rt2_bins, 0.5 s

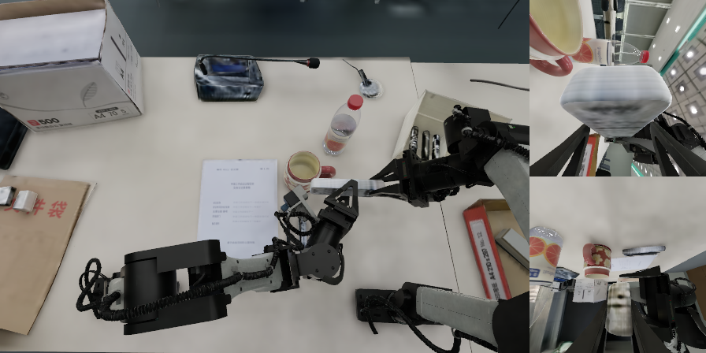R 242 -223 167, -1 69 -72, -100 4 5, 25. L 230 -167 157, 88 -47 -1, 5 8 100, 79. Camera 54 2 728, 34 2 -94, 4 -100 0

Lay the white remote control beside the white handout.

0 128 128 128 128 128 128 255 128 128 128 128 128 128 44
